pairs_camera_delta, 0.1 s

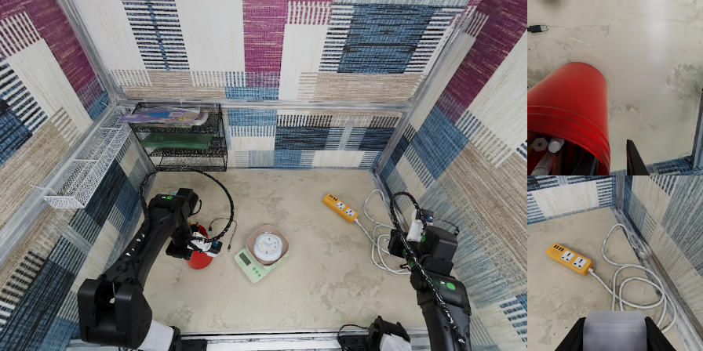R 428 183 707, 25 -22 94, 95 25 -20, 49. L -241 252 739, -3 73 68, -17 67 -72, 23. Camera 872, 2 -67 -74

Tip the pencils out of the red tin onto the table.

R: position x=+0 y=+0 z=+0 rotation rx=-0.1 ry=+0.0 rz=+0.0 grip=-42 | L: position x=-22 y=-16 z=+3 rotation rx=+7.5 ry=-11.8 rz=+12.2 grip=+1
